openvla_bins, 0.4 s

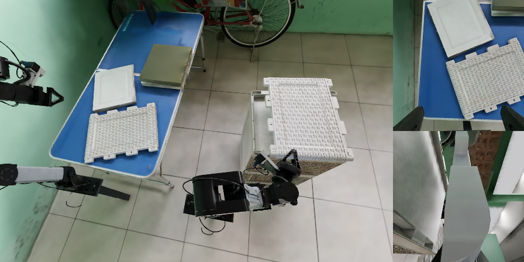R 351 82 693, 47 -80 36, -7 -44 -90, 20. L -572 -130 741, 18 -5 98, 98 11 -17, 92. Camera 864, -9 -43 -90

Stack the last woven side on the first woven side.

128 127 129 128 129 128 0 128 128 128 128 128 128 255
